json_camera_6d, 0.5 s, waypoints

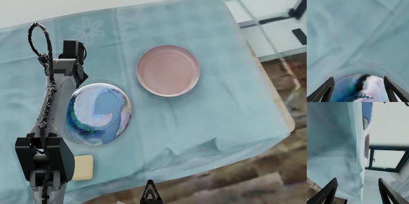R -10 269 764, -4 -78 63, 3 -63 -78, 75. L -315 -57 875, -47 12 88, 59 -70 40, 88. Camera 809, 0 -48 -88
{"right": {"position": [-0.010, 0.269, 0.764], "rotation": [-0.999, 0.017, -0.048, 0.027, -0.629, -0.777], "gripper": 0.075}, "left": {"position": [-0.315, -0.057, 0.875], "rotation": [-0.662, -0.703, -0.260, 0.586, -0.702, 0.405], "gripper": 0.088}}

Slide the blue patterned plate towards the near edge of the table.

{"right": {"position": [-0.005, 0.263, 0.756], "rotation": [-0.998, 0.056, -0.022, -0.015, -0.594, -0.804], "gripper": 0.075}, "left": {"position": [-0.322, -0.030, 0.927], "rotation": [-0.661, -0.700, -0.270, 0.573, -0.704, 0.420], "gripper": 0.089}}
